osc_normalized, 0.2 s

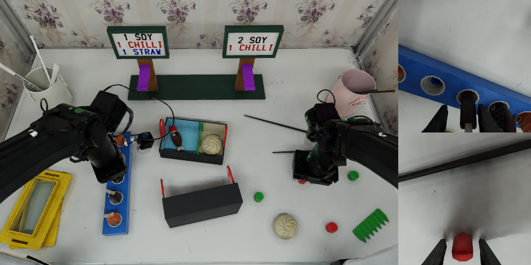R 262 -286 17, 0 0 -100, -21 -98 0, 37. L 269 205 62, 3 -2 -100, -88 -48 -2, 36. Camera 8 -9 717, 49 0 -87, 0 -100 0

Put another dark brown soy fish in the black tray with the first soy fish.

[0.006, -0.008, 0.002, -0.011, -0.004, -0.002, 0.10, -0.006, 0.002, -0.009, 0.003, 0.003, 0.002, 0.18]
